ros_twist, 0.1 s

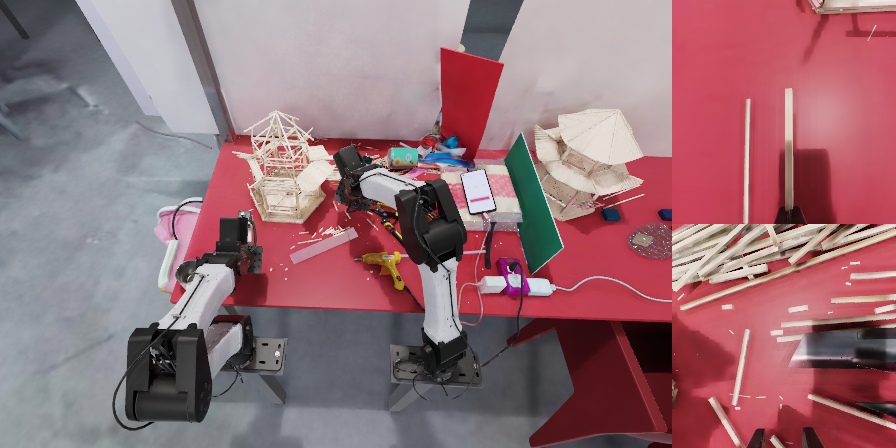R 447 -18 45, 47 6 -88, -24 -95 -19, 21. L 239 259 49, 56 14 -82, 4 -99 -14, 3. Camera -196 -3 849, 57 3 -82, 6 -100 0

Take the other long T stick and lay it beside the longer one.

right_twist: {linear: {x: 0.011, y: 0.007, z: -0.003}, angular: {x: 0.00, y: 0.00, z: 0.00}}
right_gripper: {position: 0.021}
left_twist: {linear: {x: -0.001, y: 0.003, z: -0.012}, angular: {x: 0.00, y: 0.00, z: 0.00}}
left_gripper: {position: 0.000}
